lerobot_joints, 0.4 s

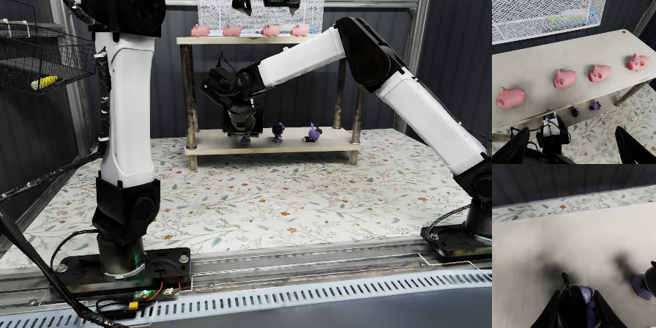R joints 51 139 115 -35 47 50, 452 57 99, 78 -19 -59, -23 -97 1, 35. L joints -48 97 117 -53 -22 -14, 356 14 404, 80 -31 -51, -36 -93 0, 93. Camera -445 175 364, 92 -12 -37, -13 -99 0
{"right_j1.pos": 51.2, "right_j2.pos": 139.0, "right_j3.pos": 115.5, "right_j4.pos": -35.3, "right_j5.pos": 47.3, "right_j6.pos": 49.6, "right_grip.pos": 37, "left_j1.pos": -47.8, "left_j2.pos": 96.7, "left_j3.pos": 116.6, "left_j4.pos": -52.9, "left_j5.pos": -21.8, "left_j6.pos": -13.6, "left_grip.pos": 99}

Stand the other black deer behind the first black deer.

{"right_j1.pos": 51.3, "right_j2.pos": 138.9, "right_j3.pos": 114.9, "right_j4.pos": -34.0, "right_j5.pos": 48.0, "right_j6.pos": 50.1, "right_grip.pos": 32, "left_j1.pos": -47.8, "left_j2.pos": 96.7, "left_j3.pos": 116.6, "left_j4.pos": -52.9, "left_j5.pos": -21.8, "left_j6.pos": -13.6, "left_grip.pos": 100}
